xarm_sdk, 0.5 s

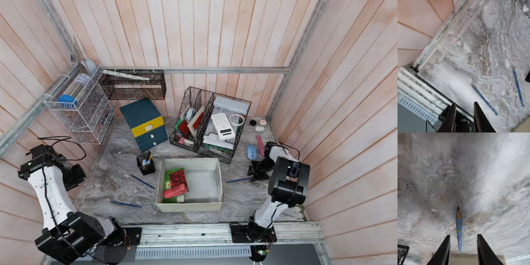R 259 -346 29, -5 33 -94, -99 -15 0, 33. L 176 452 202, 20 16 -97, 64 -77 1, 22. Camera -120 -55 886, 63 -1 -77, -2 -100 0
right.set_servo_cartesian([259.1, -346.3, 29.3, -179.8, 19.6, -81.0])
right.set_gripper_position(293)
left.set_servo_cartesian([175.9, 452.4, 202.4, 179.7, -14.8, 39.6])
left.set_gripper_position(196)

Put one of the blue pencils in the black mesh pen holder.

right.set_servo_cartesian([266.7, -345.4, 12.2, -179.4, 19.5, -81.5])
right.set_gripper_position(295)
left.set_servo_cartesian([176.0, 452.2, 202.6, 179.7, -14.8, 39.6])
left.set_gripper_position(194)
